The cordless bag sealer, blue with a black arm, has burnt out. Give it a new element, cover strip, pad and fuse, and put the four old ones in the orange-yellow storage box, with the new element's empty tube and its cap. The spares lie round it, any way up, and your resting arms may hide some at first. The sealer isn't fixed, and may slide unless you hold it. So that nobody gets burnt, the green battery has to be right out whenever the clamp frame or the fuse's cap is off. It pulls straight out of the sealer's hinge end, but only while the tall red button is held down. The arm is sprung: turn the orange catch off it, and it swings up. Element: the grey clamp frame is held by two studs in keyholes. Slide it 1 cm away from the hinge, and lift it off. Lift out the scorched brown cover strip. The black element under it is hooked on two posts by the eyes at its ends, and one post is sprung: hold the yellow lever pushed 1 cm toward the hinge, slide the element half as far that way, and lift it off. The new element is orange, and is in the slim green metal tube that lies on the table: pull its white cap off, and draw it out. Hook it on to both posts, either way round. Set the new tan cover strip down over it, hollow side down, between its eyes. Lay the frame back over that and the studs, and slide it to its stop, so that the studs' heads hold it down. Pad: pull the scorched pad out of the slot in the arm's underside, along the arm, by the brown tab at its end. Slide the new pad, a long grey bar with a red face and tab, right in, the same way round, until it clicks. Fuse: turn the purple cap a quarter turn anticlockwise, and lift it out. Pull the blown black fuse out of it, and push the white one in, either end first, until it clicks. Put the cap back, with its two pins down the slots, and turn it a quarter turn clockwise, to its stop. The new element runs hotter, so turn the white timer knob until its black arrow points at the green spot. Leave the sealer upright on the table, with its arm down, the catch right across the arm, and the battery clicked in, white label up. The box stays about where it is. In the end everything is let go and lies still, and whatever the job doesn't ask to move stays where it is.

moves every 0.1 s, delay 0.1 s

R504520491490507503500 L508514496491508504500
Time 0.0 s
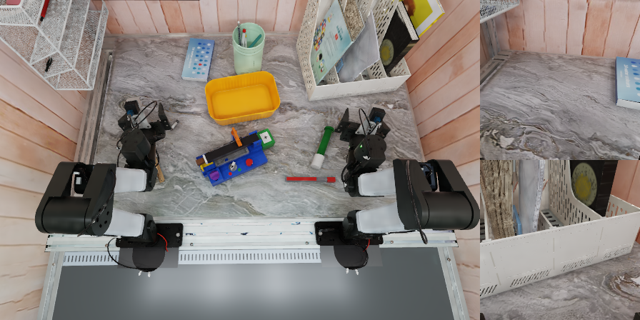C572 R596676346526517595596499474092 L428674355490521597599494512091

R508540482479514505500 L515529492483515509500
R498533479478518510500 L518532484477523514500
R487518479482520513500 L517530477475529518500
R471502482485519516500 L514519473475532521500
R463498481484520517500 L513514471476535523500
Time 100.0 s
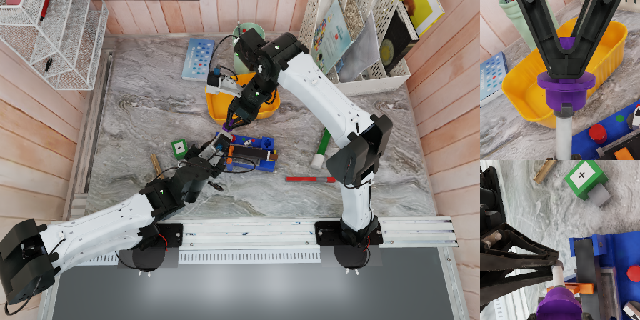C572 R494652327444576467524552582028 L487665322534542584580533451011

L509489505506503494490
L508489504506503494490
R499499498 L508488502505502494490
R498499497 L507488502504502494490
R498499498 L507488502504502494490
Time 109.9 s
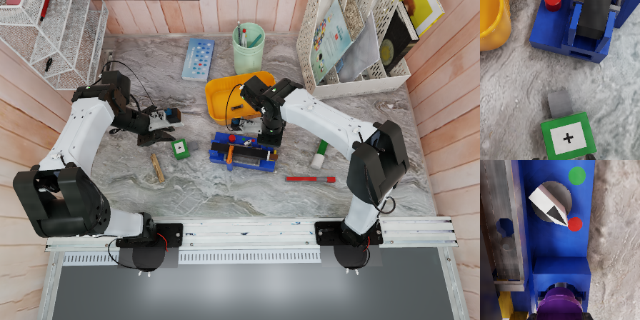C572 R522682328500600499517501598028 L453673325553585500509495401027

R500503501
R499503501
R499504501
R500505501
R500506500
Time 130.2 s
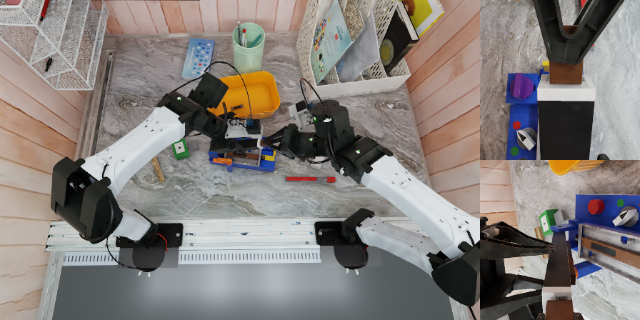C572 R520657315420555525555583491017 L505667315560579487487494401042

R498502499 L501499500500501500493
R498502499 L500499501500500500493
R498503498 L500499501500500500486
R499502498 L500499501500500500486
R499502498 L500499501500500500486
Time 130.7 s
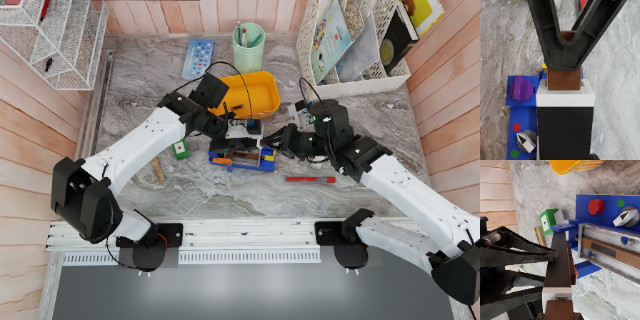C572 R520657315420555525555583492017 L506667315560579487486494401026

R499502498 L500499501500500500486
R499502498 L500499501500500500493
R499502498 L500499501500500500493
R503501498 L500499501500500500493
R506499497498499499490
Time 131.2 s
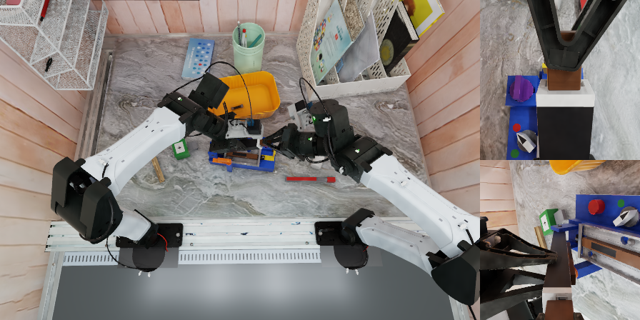C572 R520657315420555525555583492017 L506667315560579487486494401026

R510500493497498499490
R513501489496497498490
R520495487496497497490
R527489486496497497490
R533483484496498498490
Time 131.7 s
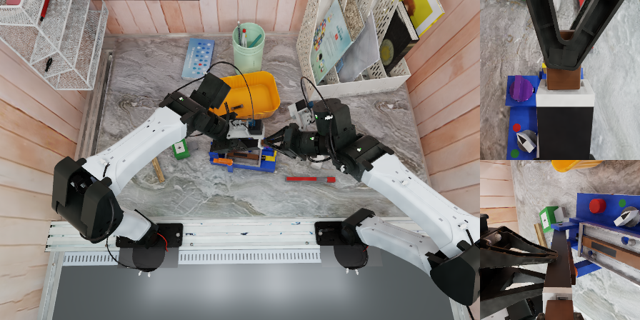C572 R522656314419555521555583494017 L508666314561578486485494401026

R537480484497499498490 L495501501
R538478484498500498490 L491504503
R536480484498499497490 L490503503
R533481485498498497490 L491503503
R533482484498498497490 L492502503
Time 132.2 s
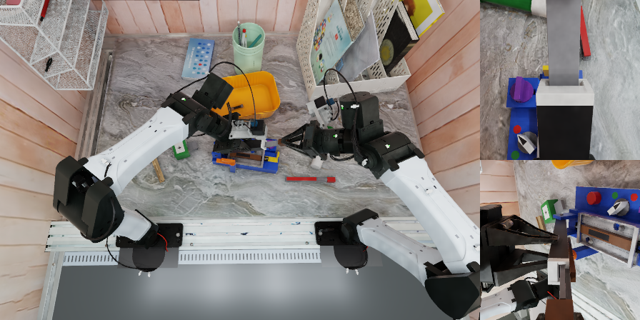C572 R533648312419555520555583493017 L508666314561578485484494401026

R533482485499499497490 L493502502
R532482486 L495502501
R524487487500500497490 L496501501
R521489487500500497490 L497501500
R519491487499500497490
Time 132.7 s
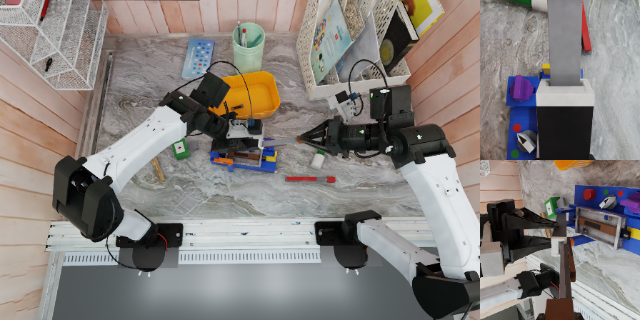C572 R542642311418554520554584494017 L507667315561578485484494401026

R518490488499500497490
R516491491499501497490
R513494493499501497490
R512494495499502497490
R512493497500503498490
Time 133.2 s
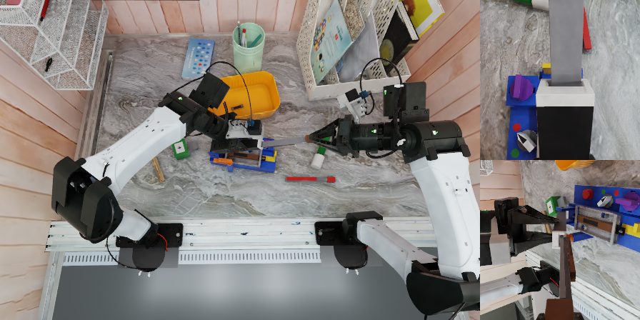C572 R546639310418554520554584494017 L506667315560579486485494401026

R512492498500504498490
R511492499501504498490
R509492500501503497490
R507492500503502498490
R506492500503502498490
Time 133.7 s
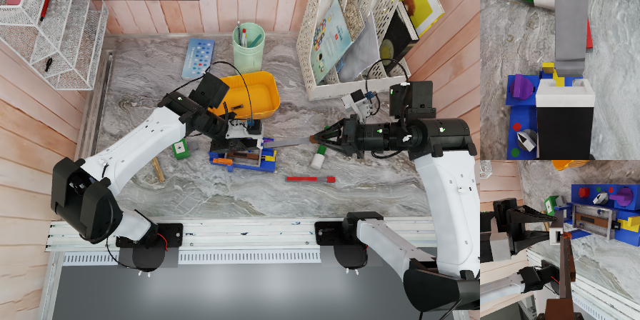C572 R548638310419555520554584491017 L506667315560579487486494401026

R506493500503502498490 L502500499
R505493500503502498490 L502500499
R505492501503502498490
R505493501503502498490
R504496500502502498490
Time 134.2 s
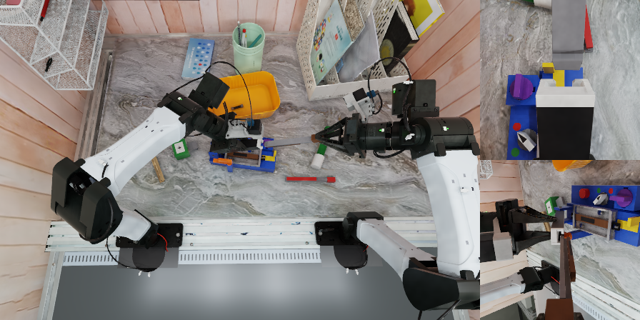C572 R549637310419555521554584491017 L506667315560579487486494401026

R503500499
R501500499
hold
hold
hold
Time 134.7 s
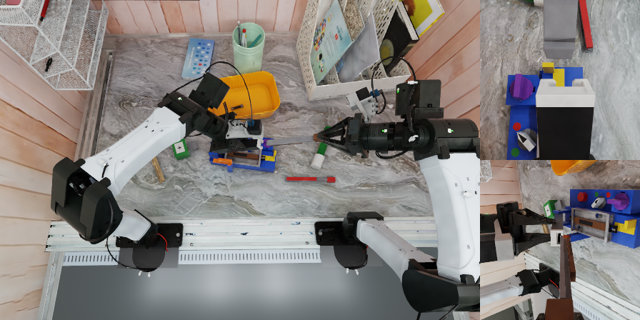C572 R550637310420556523556583492017 L506667315560579487486494401026

hold
hold
R504493506510492497508 L501500501500501497514
R509486512521484494500 L502501502500501495500
R507480527529478491500 L499504497499502494527
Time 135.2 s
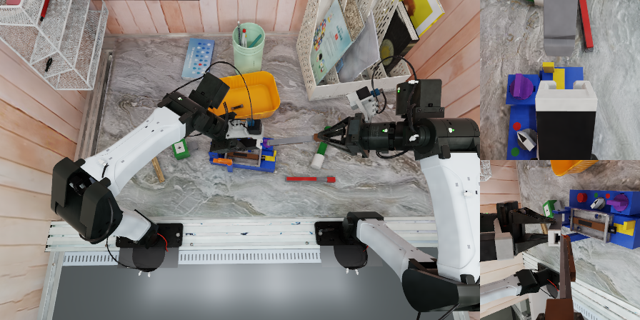C572 R552633313421557524559580504018 L506668315560579487487494401042

R501479535532474490500 L495507492497503495518
R490481543534473488500 L488497492498505494510
R483483548537473487500 L483484494499506493500
R470487549539473487500 L473476495500506491500
R462491551541474487500 L467473494499507491500
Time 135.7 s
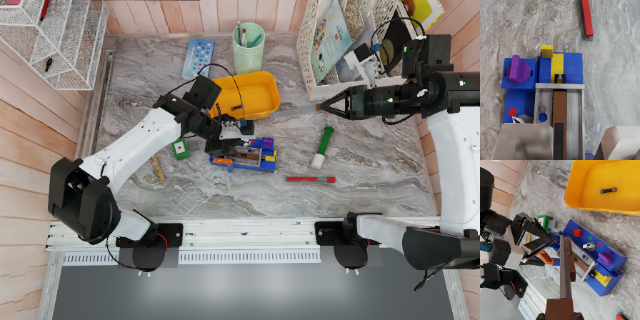C572 R546625331422558523560559554018 L497668316561578486489491401056

R450494551543474488500 L466472494500507491500
R444495553544474488500 L468471494501508492500
R440497557547475490500 L468473493499507493500
R440498561549476492500 L466475492497505493500
R448517558547478492500 L463472494498501493500
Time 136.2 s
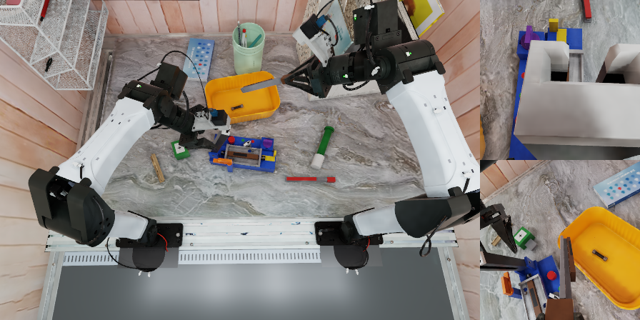C572 R525624346421557524541520589018 L483661319562577487490492401056

R454532555545479492500 L462469495499497493500
R461550549541481492500 L466465499501496493500
R463565545536481492500 L471464501503495493500
R467571539529484493500 L481470499503498493500
R470569535524487495500 L489477495501500493500
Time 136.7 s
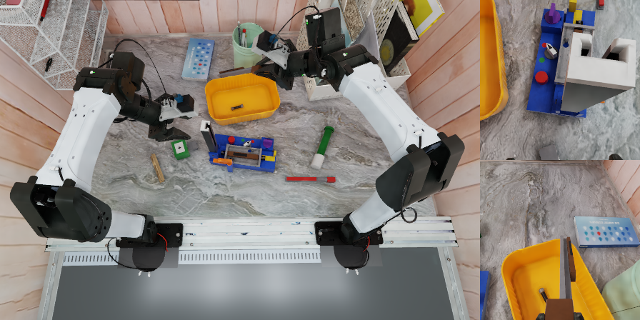C572 R511644362420554527517478596018 L467652323564577496502494400056

R479563524518491497500 L498484493501502493500
R486558515513494498500 L503487493501503493500
R496560506506498496500 L506489494501503493500
R502564501500500493500 L506489495501503493500
R507556500497504487500 L506489496501503493500
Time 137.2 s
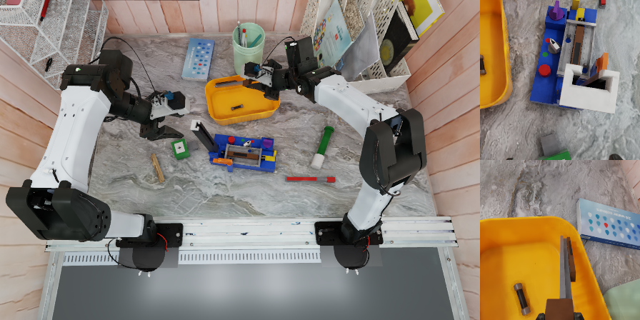C572 R507667367422556527510468594018 L465651322564577496502493400056

R511547501497506482500 L506489496501503493500
R513535502498508477500 L505490497501502494500
R514531502498508474500 L504493498501502495500
R519535502496510470500 L503496499501501497500
R525541502494512467500 L501498500
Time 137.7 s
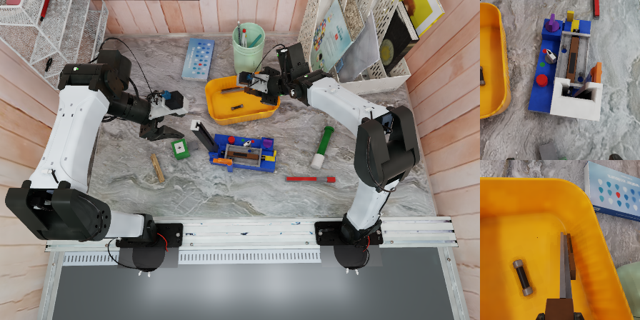C572 R508672368435569533509464593018 L466648321568573495499494400056

R529547502492513465500
R530551501491513464500
R529552497491513463500
R528552494490513463500
R519548495491511468500
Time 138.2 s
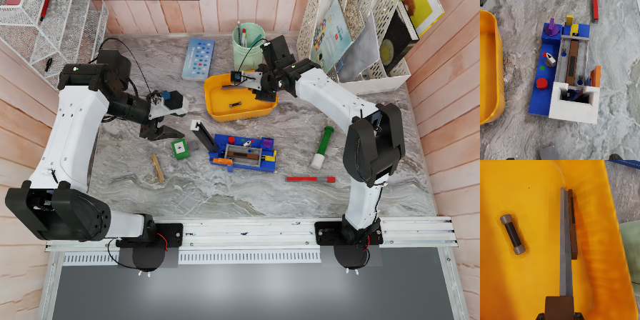C572 R512677372466586540510461592018 L466648321569573495499494400056

R509544497492509473500
R507538495492506481514
R508532492493504486511
R510525491494503491506
R508515495496503495500
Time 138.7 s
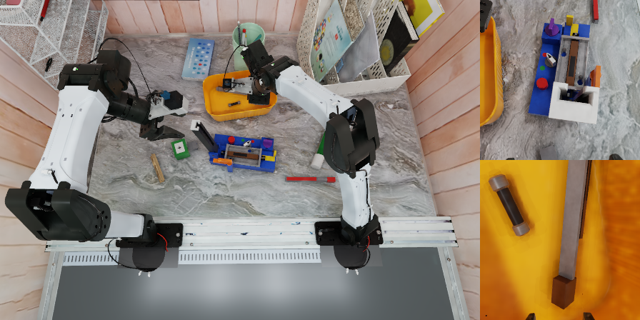C572 R513685372486592536508464593029 L466648321569573495499494400056

R505513496497502496500
R503513496497502497500
R505510492495501496500
R507505488493500495500
R506487489494500496500
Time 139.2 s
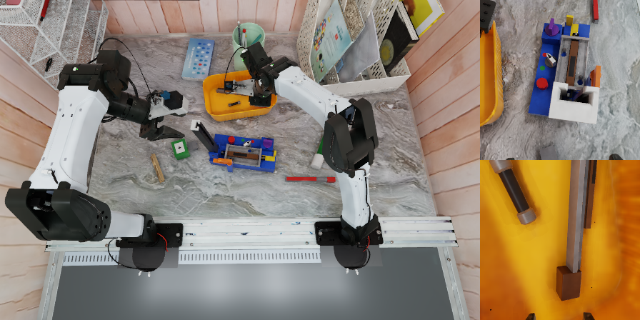C572 R515688371491594533508468594029 L466648321569573495499494400056

R504470492496500498500
R499459498500500500500
R497456500502500501500
R497466500502499501500
R497476500501499501500
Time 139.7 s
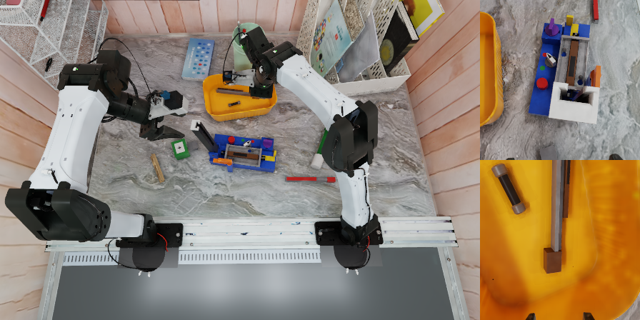C572 R514671372489593536509465593029 L466648321569573495499494400056

R499489496500499503500
R499496493499499505500
R507500481497501508500
R514493470497502512500
R523482458498503516500 L501505501498497506500
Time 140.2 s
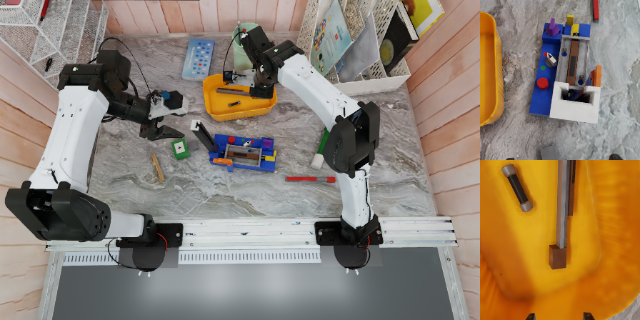C572 R516676366490595529510472595029 L466648321569573495499495400056

R527474454499504520500 L501509502496494512500
R529477450498505521500 L513508501497495519506
R529484448496505521500 L525506499499498524506
R527489448496504521500 L536503496501502528509
R526491447495504521500 L539502494501503530506
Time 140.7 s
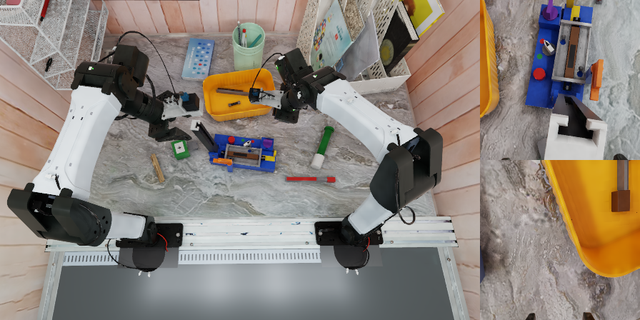C572 R532672344475594524522481596029 L474649320552586495498495400064

R525490446495504521500 L540505494500503531508
R525490445495504521500 L539511493497502532505
R527492444495503520500 L544515497498501529508
R528494443495503519500 L550514502500502526506
R526496450496503516500 L552526511502499519509
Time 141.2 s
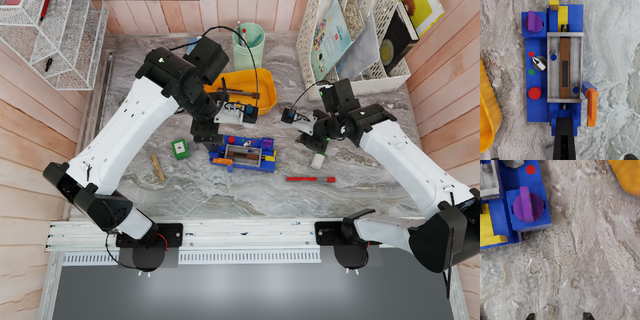C572 R549671321458588522537494593029 L499648318521598496486499401078

R523497456497502513500 L551539517503496515506
R514498468498500510500 L530560513502493514507
R507500475498498509500 L516570512502492513500
R500500482499496507500 L500573500501495513500
R497500487499495505500 L494570491500498513500
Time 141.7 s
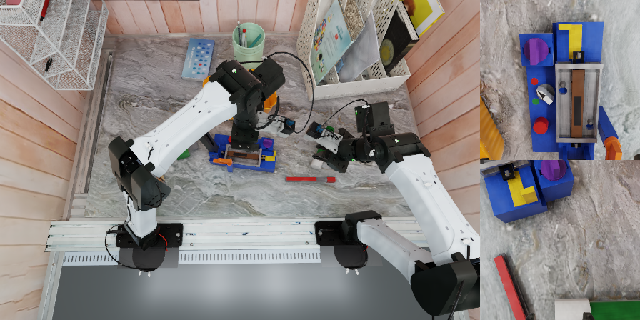C572 R556670313452584523542499591029 L507668319504600495490496401085

R495499490500496504500 L495555489501500510500
R495499492500496504500 L499537490503501506500
R496499493501497503500 L502519497504501502500
R496499494501497503500 L502509501504500501500
R497500495501497503500 L502502502503500500500
